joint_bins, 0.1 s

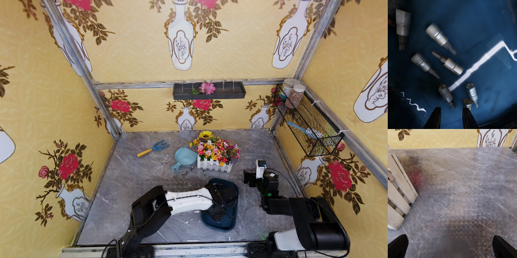R joints -1 84 14 43 -2 2, 350 -307 83, 90 1 -43, 0 -100 -3, 93. L joints -68 119 84 -48 -2 -22, 161 -72 33, 8 -9 -99, -71 -71 0, 24. Camera -104 13 892, 70 0 -71, -2 -100 -2

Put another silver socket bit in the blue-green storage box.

128 128 128 128 128 128 255 128 124 132 120 128 128 66
